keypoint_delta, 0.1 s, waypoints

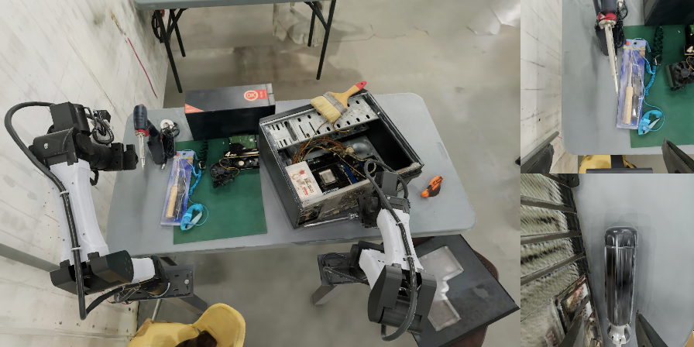R 334 930 388, 7 93 35, 17 33 -93, 40. L -389 672 428, -3 89 46, 100 0 7, 92. Camera 979, -1 87 50, 100 1 0

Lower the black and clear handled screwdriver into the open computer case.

R501513500500502498501501489 L500500500
